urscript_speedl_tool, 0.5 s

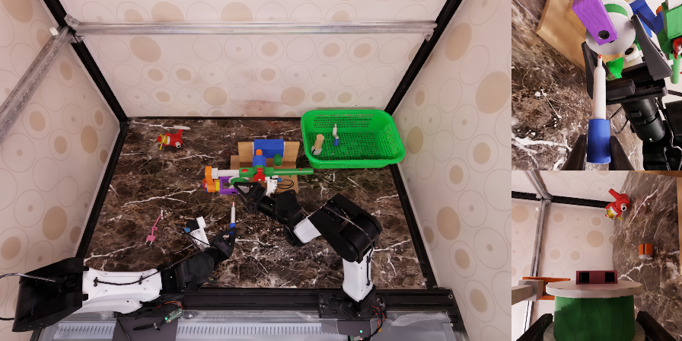R -53 789 417, -84 4 54, 7 100 5, 70. L -74 798 277, 51 27 82, 51 -86 -3, 17. Camera 912, 0 85 53, 100 0 0

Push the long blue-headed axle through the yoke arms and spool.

speedl(in_tool([-0.014, -0.002, 0.018, 0.00, 0.00, 0.00]), a=5) # right
rq_move(174) # right
speedl(in_tool([0.000, 0.000, 0.000, 0.00, 0.00, 0.00]), a=5) # left
rq_move(255) # left
